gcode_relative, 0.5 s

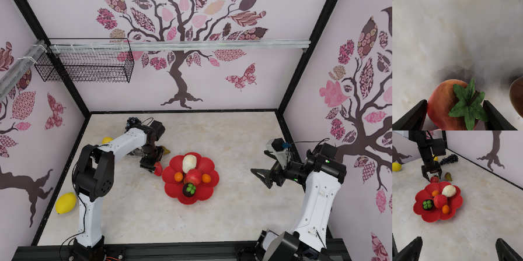R 236 -286 274, 58 68 -44, 75 -66 -2, 92. L 368 128 40, -1 -3 -100, 95 -32 0, 67. Camera -126 -54 888, 64 -1 -77, -2 -100 0

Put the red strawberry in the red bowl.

T1 G91 G1 X0.0 Y0.0 Z0.0 A0.0 B0.0 C0.0 S92.6
T2 G91 G1 X-0.4 Y0.1 Z0.1 A0.2 B0.0 C-0.1 S49.5
